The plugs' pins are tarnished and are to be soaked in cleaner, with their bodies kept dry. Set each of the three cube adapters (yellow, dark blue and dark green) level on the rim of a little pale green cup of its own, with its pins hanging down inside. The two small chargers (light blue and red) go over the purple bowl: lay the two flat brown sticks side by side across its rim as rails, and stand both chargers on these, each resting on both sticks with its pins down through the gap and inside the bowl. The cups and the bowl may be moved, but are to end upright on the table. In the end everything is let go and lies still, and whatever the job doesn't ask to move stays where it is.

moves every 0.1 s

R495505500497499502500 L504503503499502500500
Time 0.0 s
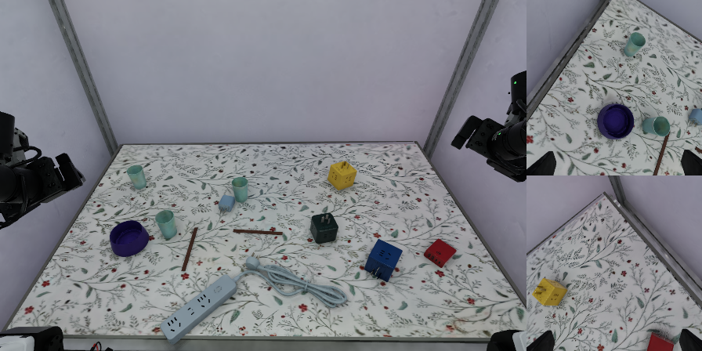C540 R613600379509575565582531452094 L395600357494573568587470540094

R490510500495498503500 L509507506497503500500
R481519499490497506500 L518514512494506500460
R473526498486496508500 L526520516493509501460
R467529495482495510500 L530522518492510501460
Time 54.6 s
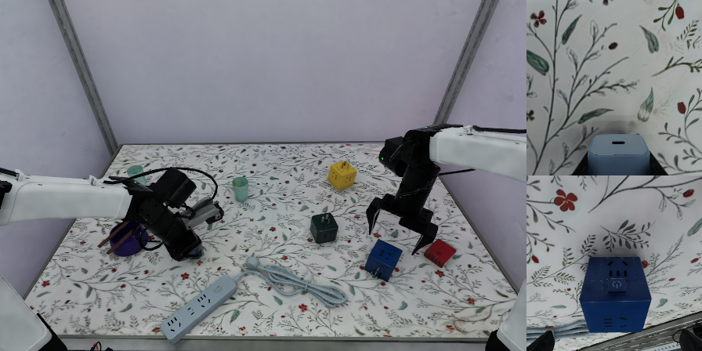C540 R571643353480595476580502441094 L456653361528594518558498419038

hold
L502503502
L505507503
L505510503
L504514502
L502515501
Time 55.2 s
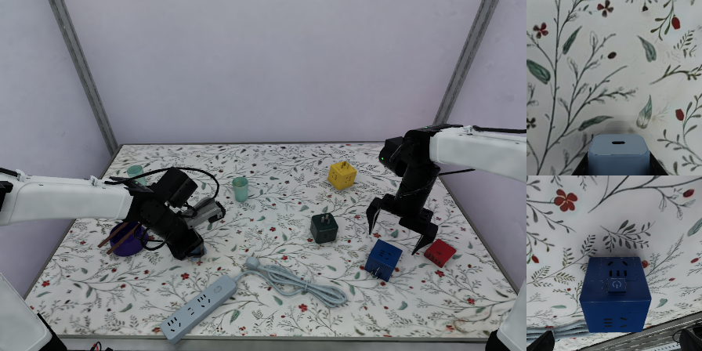C540 R571643353480595476580502441094 L457653362529594520557499418038

L499515500498499502490
L498515498497499502490
L497514497497499503490
L497516497497499503490
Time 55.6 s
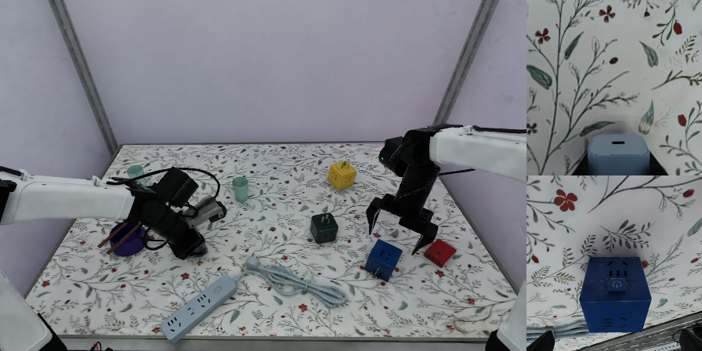C540 R571643353480595476580502441094 L458653363530593520557499418038

L496518496496499503490
L496517496497499503490
L496513496498499502490
L496511497498499502528
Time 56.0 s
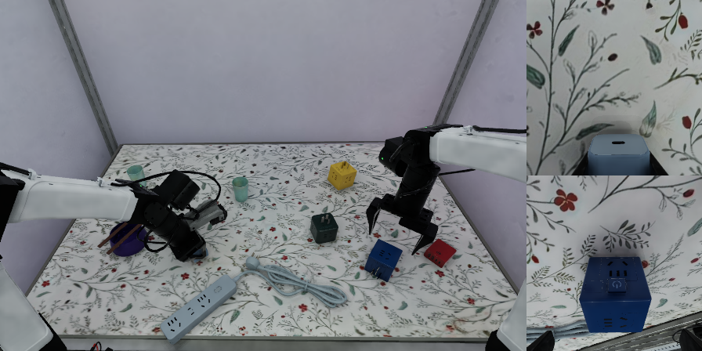C540 R571643353480595476580502441094 L458656362529594519557499418040

L497509497498499502528
L497508497498499502524
L496508497498499502500
L496508497498499502500
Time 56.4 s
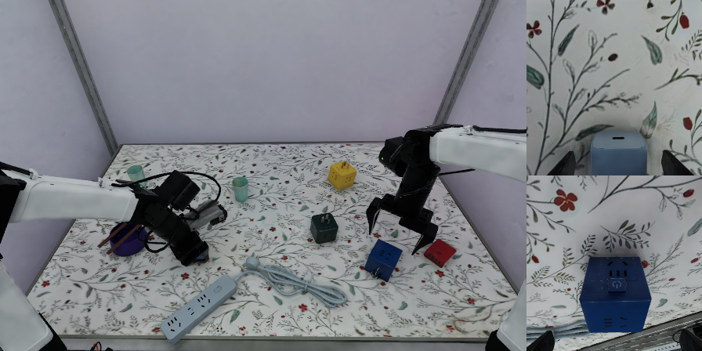C540 R571643353480595476580502441094 L458656362529594519558499418065

L496507497
L495494496
L495482496
L492461495499500501500
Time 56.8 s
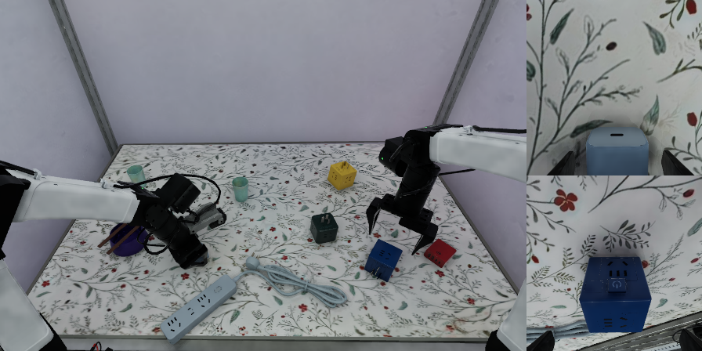C540 R571643353480595476580502441094 L456658361527595517558498419065

L491440495
L496428501498500503500
L500428503496500506500
L501447503490500514500
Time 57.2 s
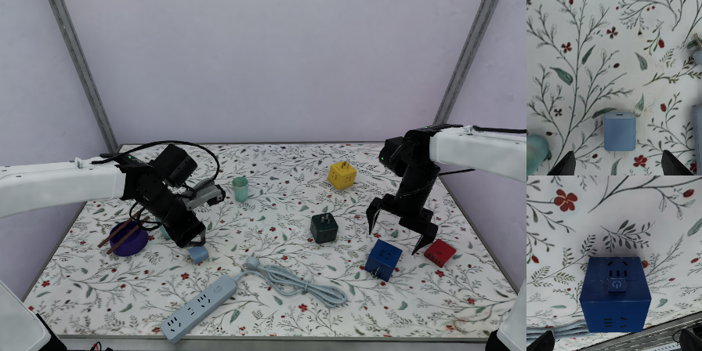C540 R571643353480595476580502441094 L458638364527594519558500419065

L499466499484499520500
L498486494480499525500
L496494491479499527500
L493499489481499527500
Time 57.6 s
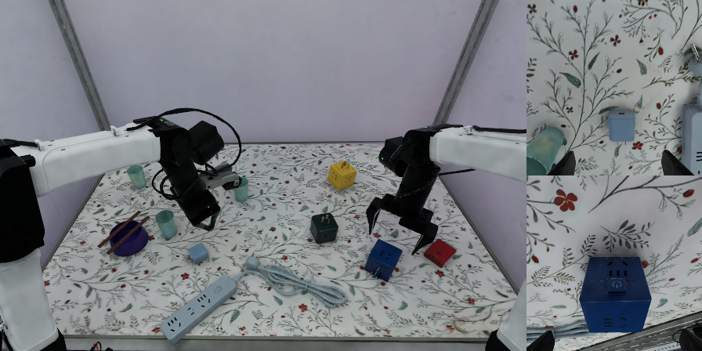C540 R571643353480595476580502441094 L464633369509599506558499419065

L492502489482499528500
L487513486482499527500
L484519484483500525500
L481517483485500521500
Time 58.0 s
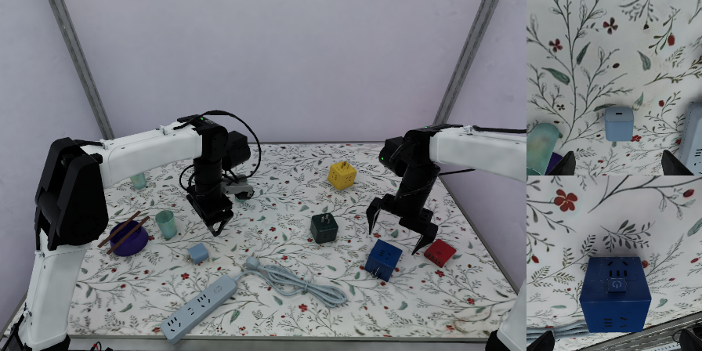C540 R571643353480595476580502441094 L465641368487599491558500419065

L481511484488500516500
L484504488492500511500
L486502490494500508500
L488502491494500507500
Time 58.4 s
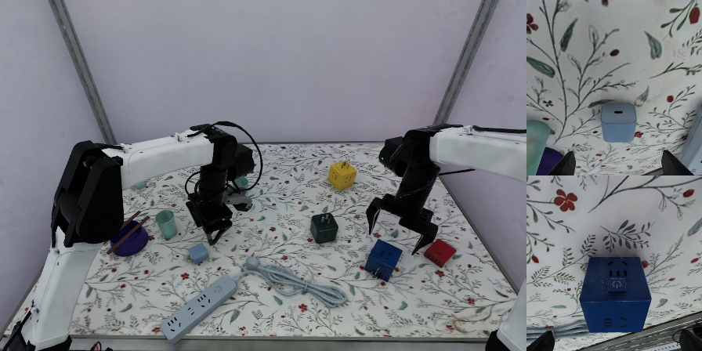C540 R571643353480595476580502441094 L463645366479597485559500419065

L488503490494500507500
L488505490494500507500
L487504490494500506500
L487504489494500506500
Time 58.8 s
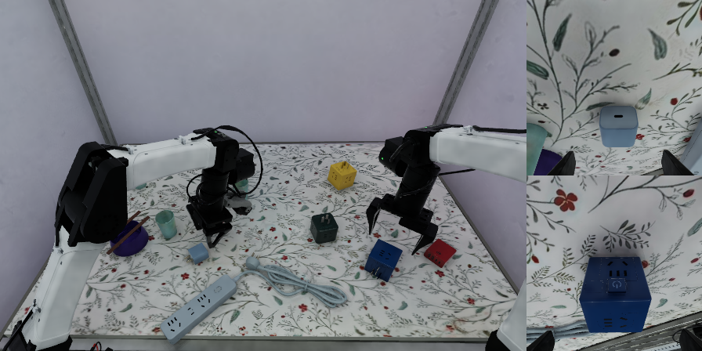C540 R571643353480595476580502441094 L462648366477596483559500419065

L488505490494500506500
L489503492495500505500
L490501493496500504500
L491498493497500504500
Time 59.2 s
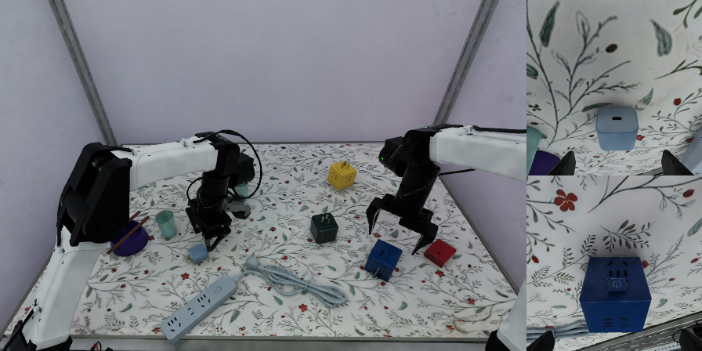C540 R571643353480595476580502441094 L461650365475595481559499419065

L492497494497500503500
L493496495497500503500
L493496495497500503500
L493496495497500503500
L493496495498500502500
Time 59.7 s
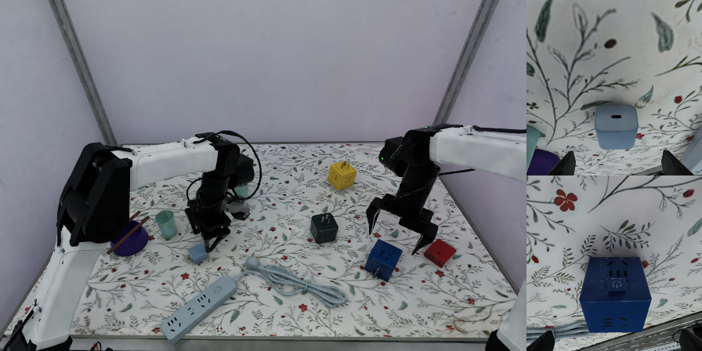C540 R571643353480595476580502441094 L461650364474594480559499419065

L495497496
L497497498
L498497498
L499497499
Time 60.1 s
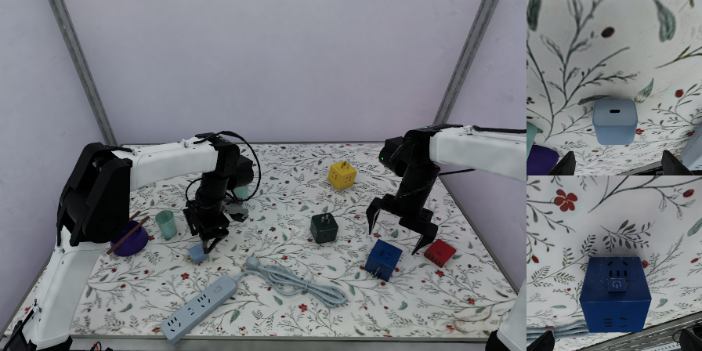C540 R571643353480595476580502441094 L460649363472594478559499419065

L500498500
L500498501
L500498501
R499505499 L500502500
R498510498500501501500 L499505500
R496519495 L498512500
